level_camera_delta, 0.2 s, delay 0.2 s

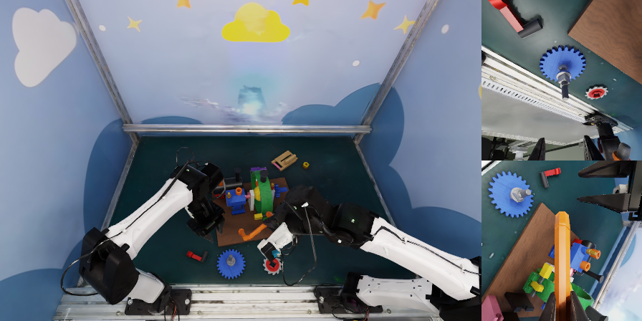R 91 636 292, -60 74 31, -56 -67 49, 13. L -68 705 284, 29 92 -27, 70 -2 71, 34. Camera 879, 1 77 64, 100 -2 0

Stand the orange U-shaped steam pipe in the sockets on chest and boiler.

R469479560461558510487 L438551497529456541503
